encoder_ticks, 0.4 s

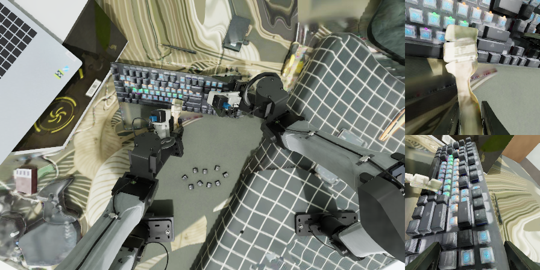R joints 30 134 70 37 -28 -43, 443 54 82, 43 80 -40, 86 -24 45, 75. L joints -16 98 25 24 11 -18, 322 173 58, 57 -36 -74, -15 -93 34, 26. Camera 317 99 605, -3 -1 -100, -3 -100 1
2393,3576,2842,2473,1727,1559,75,1862,3164,2335,2324,2169,1840,26

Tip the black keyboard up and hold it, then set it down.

2393,3576,2842,2473,1727,1559,62,1846,3170,2340,2338,2211,1848,0
